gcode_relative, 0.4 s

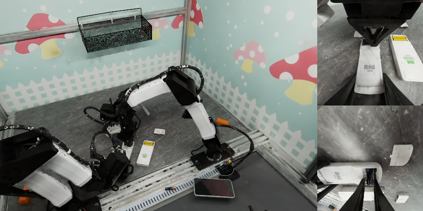R 214 15 34, 1 -1 -100, 81 -58 1, 18. L 141 77 13, 69 -46 -56, -57 -82 -2, 52. Camera -416 156 759, 71 -33 -63, -43 -90 -1

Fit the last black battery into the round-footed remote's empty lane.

T1 G91 G1 X-1.9 Y-2.3 Z-3.1 A-0.4 B-0.3 C0.6 S17.3
T2 G91 G1 X-0.4 Y0.0 Z-0.2 A0.0 B0.0 C0.0 S12.0
